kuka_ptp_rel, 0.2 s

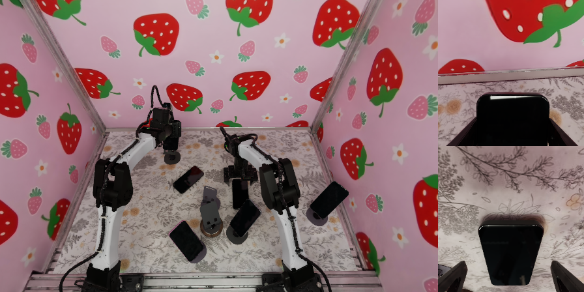R joints 22 132 107 -71 -1 20, 386 -151 41, -11 -2 -99, 1 -100 2, 95. L joints -15 136 118 -20 -8 -6, 631 163 150, 79 -7 -61, -9 -100 0, 71. Camera -120 -61 917, 64 0 -77, -1 -100 -1

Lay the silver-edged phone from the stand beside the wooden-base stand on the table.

R: PTP_REL {A1 0.22, A2 -8.55, A3 -2.91, A4 1.03, A5 -3.98, A6 -3.05}
R: GRIP(95.6)
L: PTP_REL {A1 0.00, A2 -0.03, A3 0.05, A4 -0.01, A5 0.00, A6 0.00}
L: GRIP(30.0)
